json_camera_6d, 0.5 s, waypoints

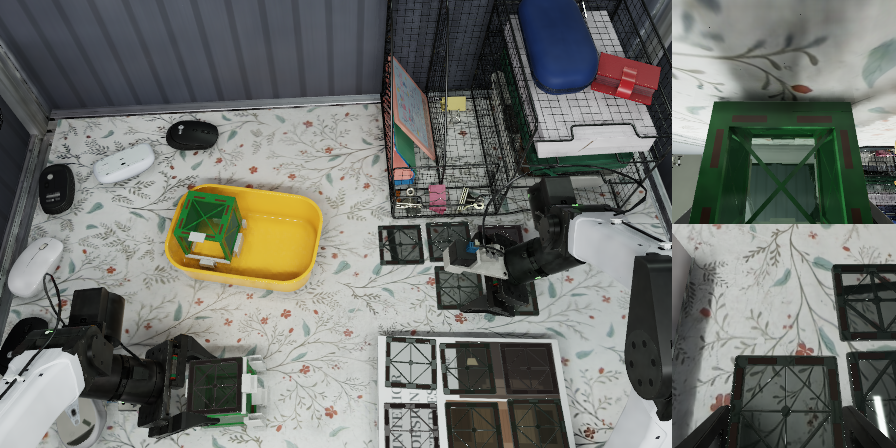R 207 97 904, -64 36 68, 0 -88 47, 74. L -175 235 792, 73 31 61, -5 -87 49, 77. Camera 864, -1 -49 -87
{"right": {"position": [0.207, 0.097, 0.904], "rotation": [-0.772, -0.296, -0.563, -0.002, -0.884, 0.467], "gripper": 0.074}, "left": {"position": [-0.175, 0.235, 0.792], "rotation": [-0.685, 0.391, 0.615, -0.052, -0.868, 0.494], "gripper": 0.077}}

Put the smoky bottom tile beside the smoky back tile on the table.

{"right": {"position": [0.204, 0.107, 0.910], "rotation": [-0.746, -0.321, -0.584, 0.000, -0.876, 0.483], "gripper": 0.063}, "left": {"position": [-0.181, 0.240, 0.796], "rotation": [-0.727, 0.370, 0.578, -0.044, -0.866, 0.499], "gripper": 0.035}}
